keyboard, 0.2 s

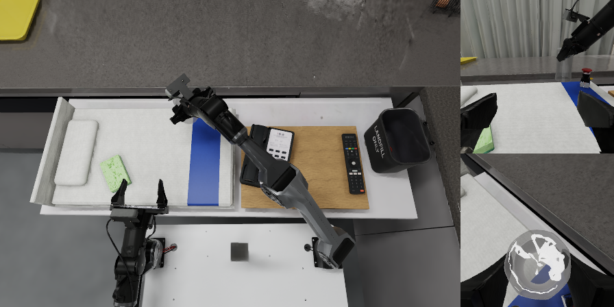R -179 728 434, -51 69 51, 70 -2 72, 60. L -291 742 174, 3 -3 100, 100 4 -3, 99. Camera 933, -4 94 33, 100 4 0

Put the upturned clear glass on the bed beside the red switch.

R> d1 f22 s2 k1 l2 x40
